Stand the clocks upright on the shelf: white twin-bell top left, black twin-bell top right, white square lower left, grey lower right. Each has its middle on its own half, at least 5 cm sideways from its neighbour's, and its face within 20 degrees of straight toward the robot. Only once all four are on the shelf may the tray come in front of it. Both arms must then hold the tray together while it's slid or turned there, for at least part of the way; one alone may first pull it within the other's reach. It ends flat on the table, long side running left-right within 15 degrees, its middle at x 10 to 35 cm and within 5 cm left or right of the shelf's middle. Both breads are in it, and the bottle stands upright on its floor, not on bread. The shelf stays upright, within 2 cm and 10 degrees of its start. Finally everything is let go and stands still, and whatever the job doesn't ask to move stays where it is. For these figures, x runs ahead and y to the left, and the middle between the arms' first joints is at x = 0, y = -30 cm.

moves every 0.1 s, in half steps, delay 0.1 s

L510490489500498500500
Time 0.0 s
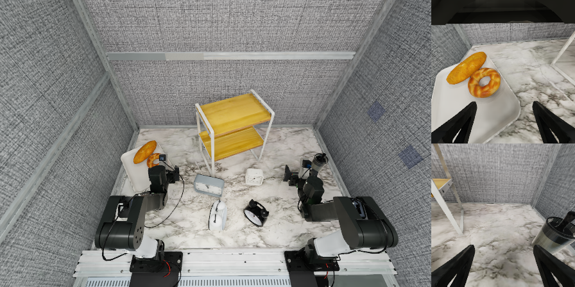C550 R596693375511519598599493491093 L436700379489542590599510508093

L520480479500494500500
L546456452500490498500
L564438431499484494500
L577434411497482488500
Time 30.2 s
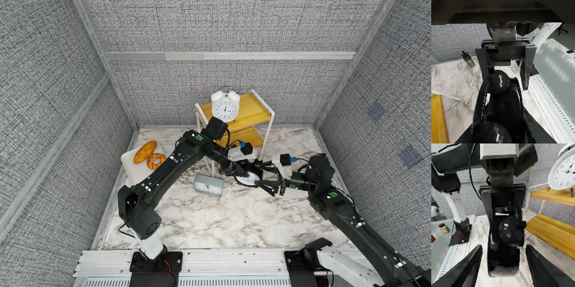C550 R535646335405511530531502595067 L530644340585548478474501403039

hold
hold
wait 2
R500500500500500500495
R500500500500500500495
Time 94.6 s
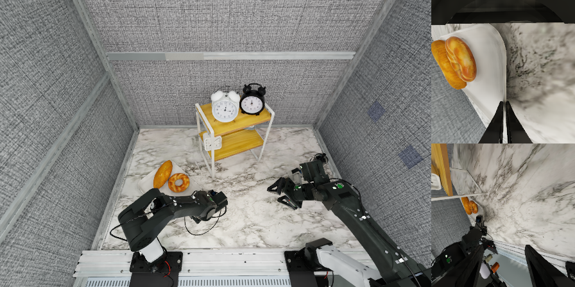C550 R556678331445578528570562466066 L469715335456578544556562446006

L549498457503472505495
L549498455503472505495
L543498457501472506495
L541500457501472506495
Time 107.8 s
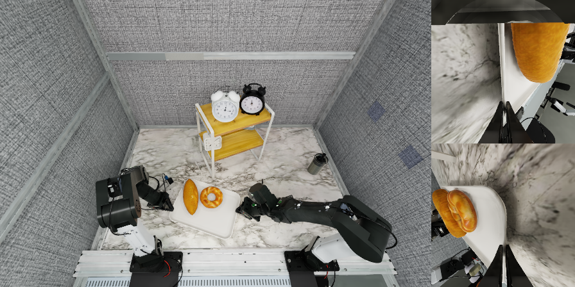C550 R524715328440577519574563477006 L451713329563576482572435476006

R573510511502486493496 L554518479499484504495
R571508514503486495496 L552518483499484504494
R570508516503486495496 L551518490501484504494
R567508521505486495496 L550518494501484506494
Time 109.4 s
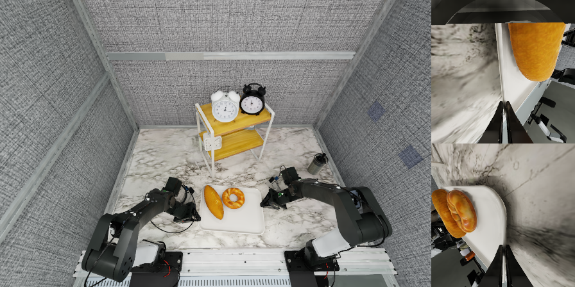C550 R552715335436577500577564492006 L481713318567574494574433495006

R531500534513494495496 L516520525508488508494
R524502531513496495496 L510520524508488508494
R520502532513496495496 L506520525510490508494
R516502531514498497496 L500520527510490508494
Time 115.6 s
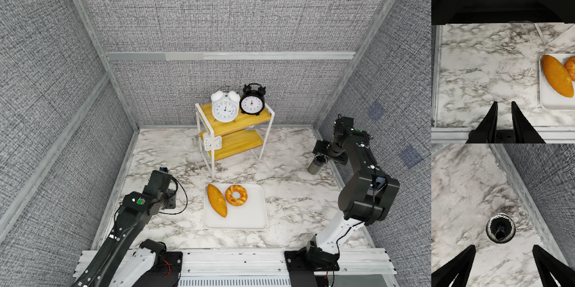C550 R628683380522593530586496449090 L450680331500586552600500500024

R497508495
R499504496
hold
hold
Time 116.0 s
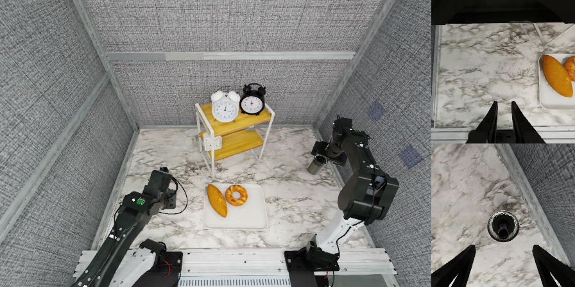C550 R627684380519594529587497450090 L450680331500586552600500500024

R504498499
R504496499
R502496500
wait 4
R503508505
R507520511
R511548520
R516572531
R517582535
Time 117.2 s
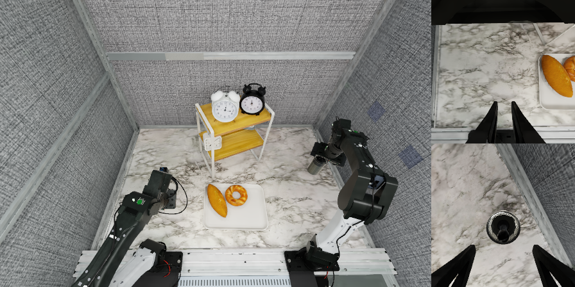C550 R627688380519594528587497450090 L450680331500585552600500500024

R517574537505500497500
R514546534509500496500
R513524530509500496500
R512508526509500496500
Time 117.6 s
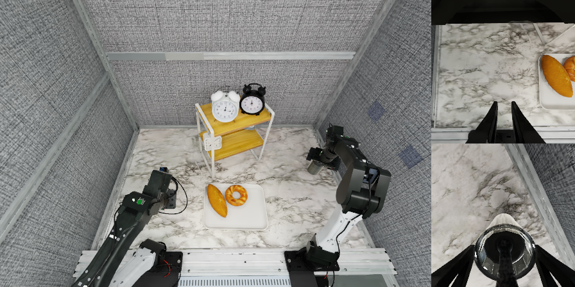C550 R628699383519595526587497450090 L450680331500585552600500500024

R509504518507500496500
R507504513
R506506509
R506506507
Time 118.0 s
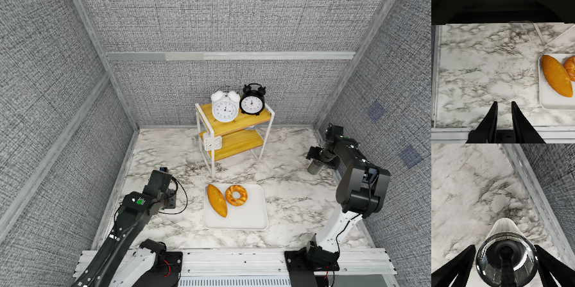C550 R628699384519594529587497450090 L450680331500585552600500500024

R506506507502500500495
R505506505500500500495
R505506503
R502502501
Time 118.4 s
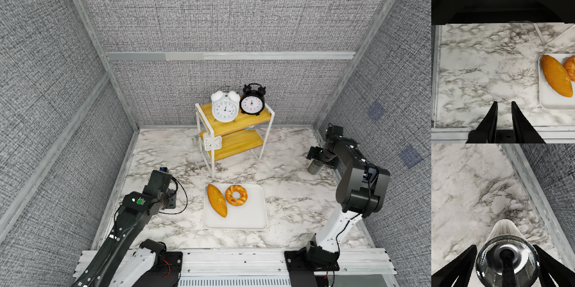C550 R629700385520594529587498450086 L450680331500585552600500500024

R502498501
R502496501
R502496501502500500494
R502496501502500500494
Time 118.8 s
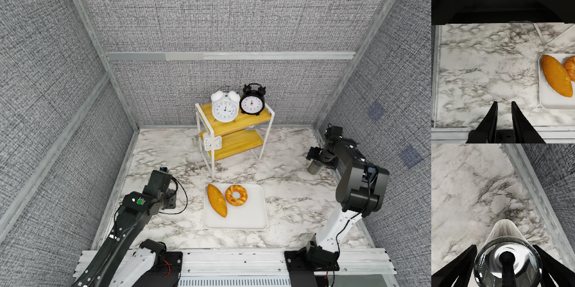C550 R629700385519594529587497450085 L450680331500586552600500500024

R502496501
R500496502
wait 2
R500496502500500500495
R500496500500500500495
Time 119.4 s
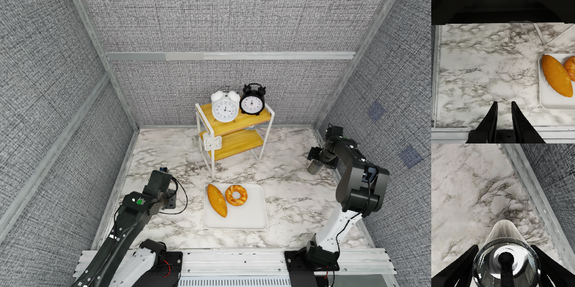C550 R629700385520594529587497450080 L450680331500586552600500500024

hold
hold
hold
hold
R500498500500500500460
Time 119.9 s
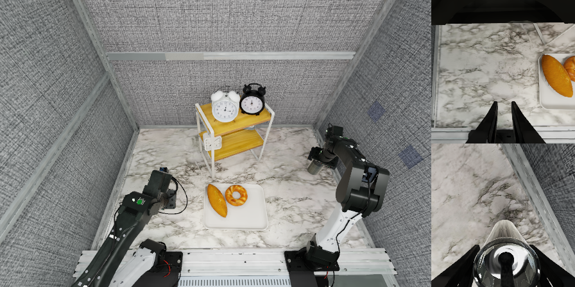C550 R629700385520594529587497450076 L450680331500586552600500500024

R500500498500500500460
R500500498500500500460
R498500499500500500460
R498500499500500500460
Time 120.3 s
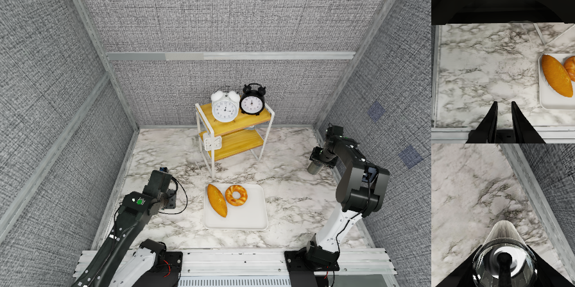C550 R629700385520593529587497450061 L450680331500586552600500500024

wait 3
R498498500
R496482499
R491466498498498500490
R465448482488488501490
R442434473480480501490
R398438453466462496490
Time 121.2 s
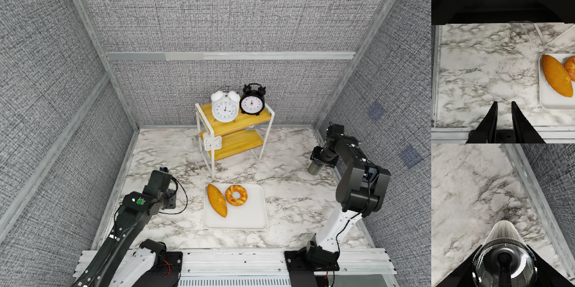C550 R628697384518595526587496451061 L450680331500586552600500500024

R367448434456448490490
R350460417455436486490
R352462408459434483490
R364460405472438488490
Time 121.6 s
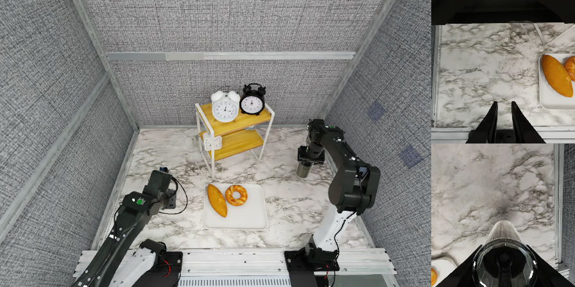C550 R605692377515598512597488479061 L450680331500586552600500500024

R370466404480442493490
R376478396486448501490
R377490392488452509490
R378498388492456516490
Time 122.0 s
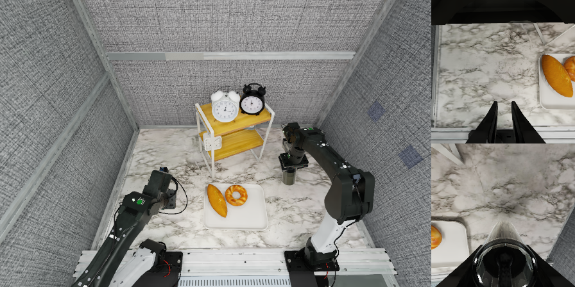C550 R582688364513599509598486513061 L450680331500586552600500500024

R378498386495456522490
R374500389504454524490
R371500393512450526490
R371498400526446529490
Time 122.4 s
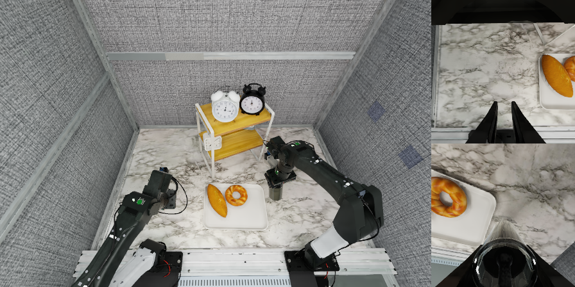C550 R562688345503600508592494539061 L450680331500586552600500500024

R370496406534444531490
R388492428536452530490
R404488451534462531490
R439488484526482522490
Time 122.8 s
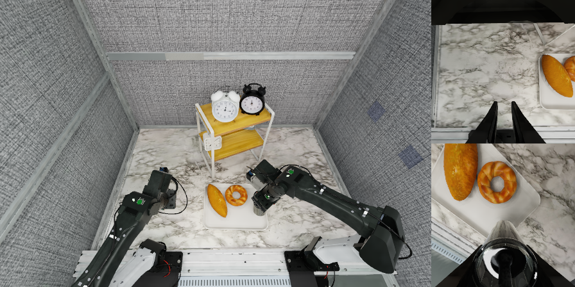C550 R544689327486597519574497567061 L450680331500586552600500500024

R461490501518494516490
R478490511513500511490
R486492512510502508490
R492492508508502506490
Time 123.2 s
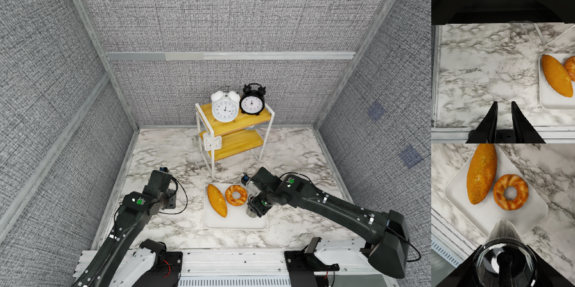C550 R539689325479595524570498571061 L450680331500586552600500500024

R493492506507502504490
R493492506507502504490
R493492506507502504490
R495492505505502505490
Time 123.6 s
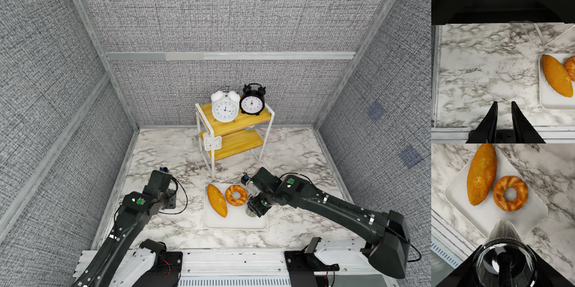C550 R539689325478594525570497571061 L450680331500586552600500500024

R497496505
R497498503
hold
hold
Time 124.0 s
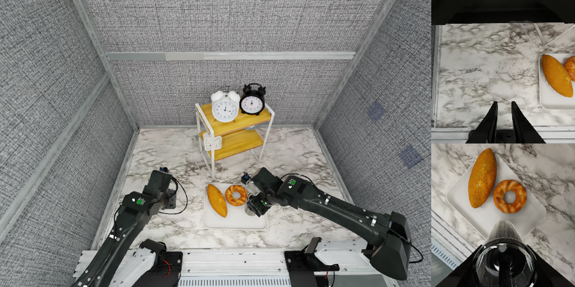C550 R538688326476593527571497570061 L450680331500586552600500500024

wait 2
R500512500
R500524500
R502544500
R502558500500500498490
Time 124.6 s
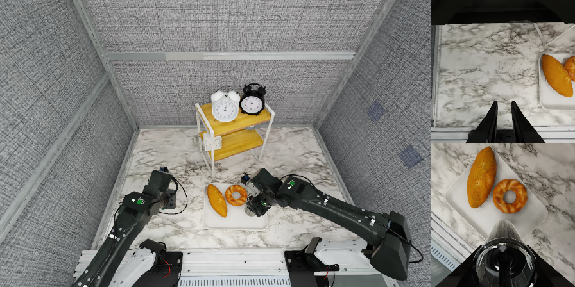C550 R539690326477593527571497570061 L450680331500586552600500500024

R499552502
R495542505
R491528506
R493520506500500500490
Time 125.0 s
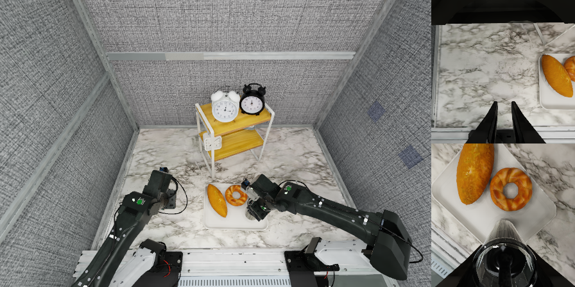C550 R540698325478594527571497570061 L450680331500586552600500500024

R495514503
R497510503
R498508500
R500508500
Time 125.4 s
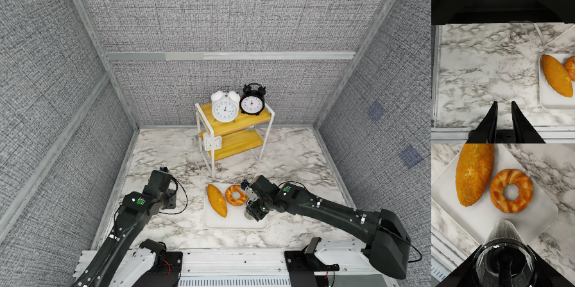C550 R539699325477593528571497570061 L450680331500586552600500500024

R500510500497500497529
R500508500497500497529
R500504500500500498525
hold
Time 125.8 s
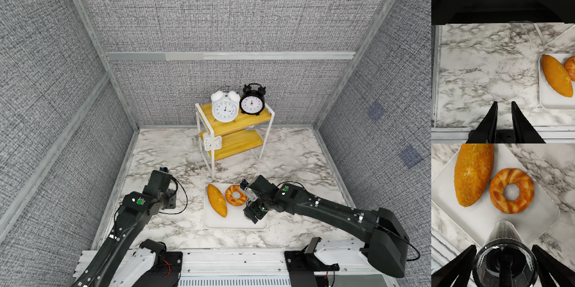C550 R539700326477594527571497570088 L450680331500586552600500500024

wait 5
R503496497
R505492497
R512468491
R515442486
R520406483
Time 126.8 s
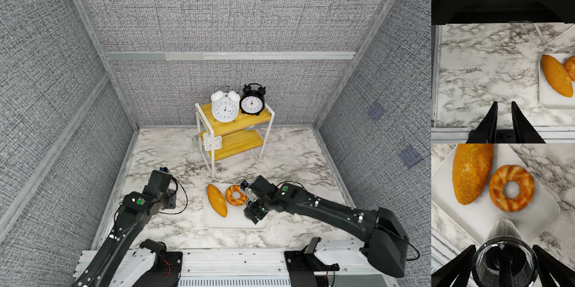C550 R540699325479594526571496570089 L450680331500586552600500500024

R525384477
R551388481
R575402488494500493500
R615432491491498490500
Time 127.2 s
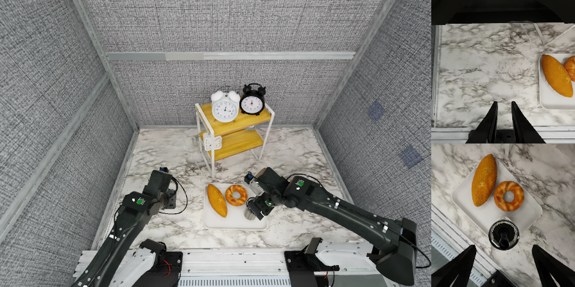C550 R542681324475592530571496570089 L450680331500586552600500500024

R640454493489496490500
R642472474490490494500
R628476461493484498500
R584482455494478501500
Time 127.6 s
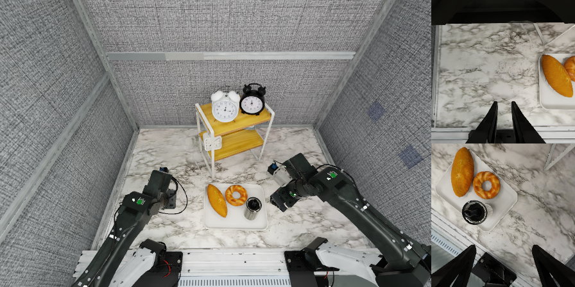C550 R564673327482594530577494564089 L450680331500586552600500500024

R551490457495478503500
R516496465495478503500
R500498473497482505500
R495498481498488507500
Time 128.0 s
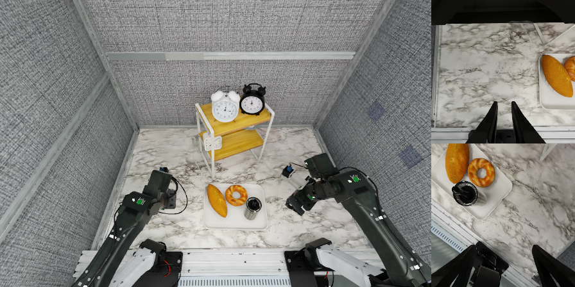C550 R573671323481594528574494568089 L450680331500586552600500500024

R494498485498492507500
R495498487498494507500
R495498489497496505500
R496498491
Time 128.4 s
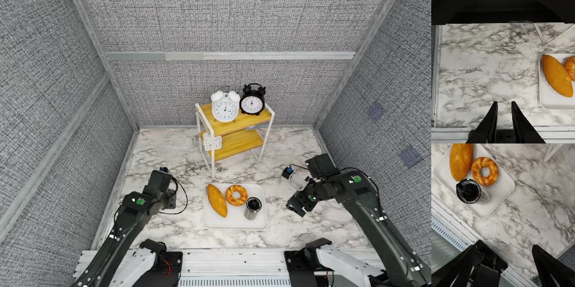C550 R573671322480594527571495570089 L450680331500586552600500500024

R498498492
R499500496
hold
hold
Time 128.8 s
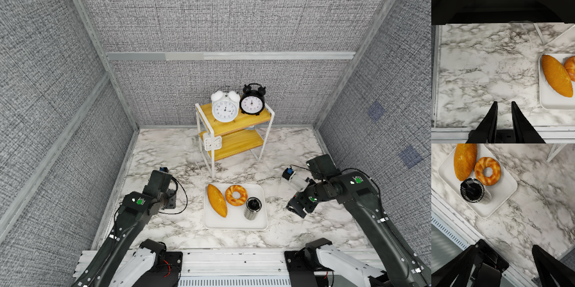C550 R573671321478594526571497571089 L450680331500586552600500500024

hold
hold
hold
hold
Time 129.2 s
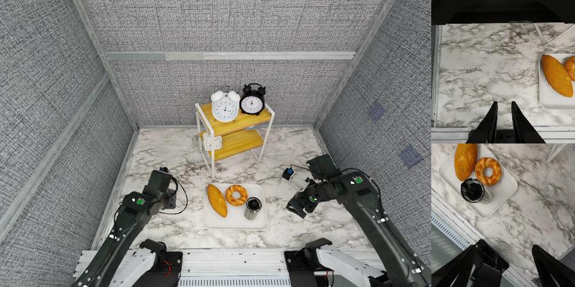C550 R573671321478594526571497571089 L450680331500586552600500500024

hold
hold
hold
hold
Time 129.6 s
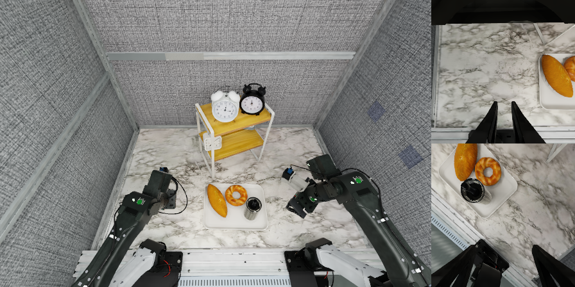C550 R573671321478594526571497571089 L450680331500586552600500500024

hold
hold
hold
hold
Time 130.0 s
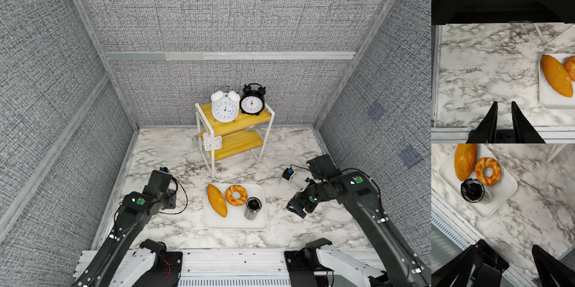C550 R573671321478594526571497571089 L450680331500586552600500500024

done
